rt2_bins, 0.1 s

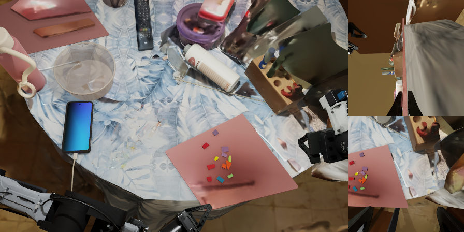R 319 -323 203, 36 22 -91, 51 -86 -1, 91. L 118 -134 2, 78 -62 -3, -2 3 -100, 9. Camera -2 -6 856, 38 4 -92, 28 -96 8

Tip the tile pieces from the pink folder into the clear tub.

0 128 128 128 128 128 128 0 128 128 128 128 128 128 232
